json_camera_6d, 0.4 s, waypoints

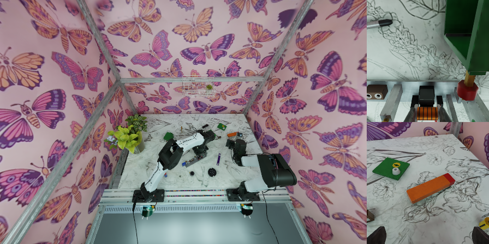R 418 151 928, 28 -38 88, 96 17 -22, 92. L 123 247 887, 1 65 76, 88 -36 30, 25. Camera 889, 0 -65 -76
{"right": {"position": [0.418, 0.151, 0.928], "rotation": [0.070, -0.909, -0.410, 0.959, 0.175, -0.224], "gripper": 0.092}, "left": {"position": [0.123, 0.247, 0.887], "rotation": [-0.471, -0.665, 0.580, 0.882, -0.361, 0.302], "gripper": 0.025}}

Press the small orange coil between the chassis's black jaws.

{"right": {"position": [0.418, 0.151, 0.928], "rotation": [0.070, -0.909, -0.411, 0.959, 0.175, -0.224], "gripper": 0.092}, "left": {"position": [0.122, 0.251, 0.889], "rotation": [-0.469, -0.673, 0.573, 0.883, -0.362, 0.297], "gripper": 0.000}}
